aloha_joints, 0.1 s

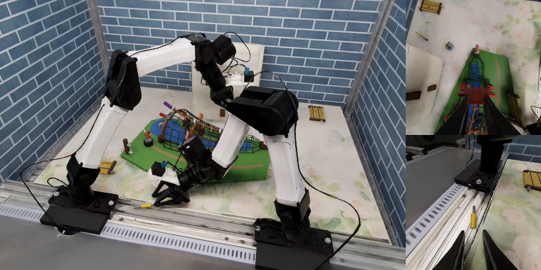R joints 68 109 36 32 -42 -31, 46 89 29, -40 77 -50, 89 45 -1, 30. L joints -44 128 130 -67 18 33, 347 -88 194, 8 -49 -87, -99 -16 0, 26. Camera -467 -153 704, 77 15 -62, 20 -98 0
[-0.760, 2.240, 2.262, -1.167, 0.315, 0.584, 0.28, 1.179, 1.909, 0.621, 0.559, -0.731, -0.538, 0.33]

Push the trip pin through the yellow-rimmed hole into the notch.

[-0.762, 2.237, 2.254, -1.170, 0.311, 0.580, 0.00, 1.179, 1.909, 0.621, 0.559, -0.731, -0.538, 0.32]
